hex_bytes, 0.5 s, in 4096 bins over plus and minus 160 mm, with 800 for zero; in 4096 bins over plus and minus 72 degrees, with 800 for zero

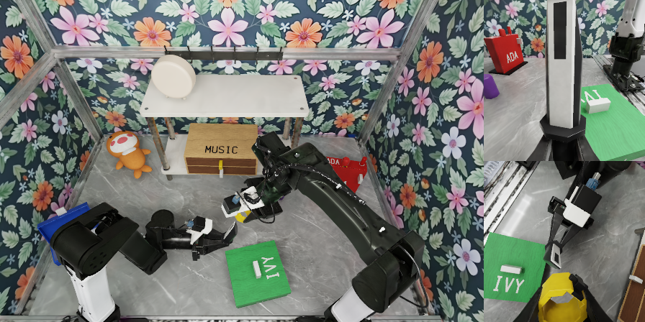R 11 636 361, -54 84 -7, -44 -21 87, 37. L -45 771 346, 100 9 1, 1 0 -100, 21. Camera 883, 1 76 65, 100 -1 0

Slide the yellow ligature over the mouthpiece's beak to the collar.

7B57FB8CB80C7FA81DA99800800800800800800E4B
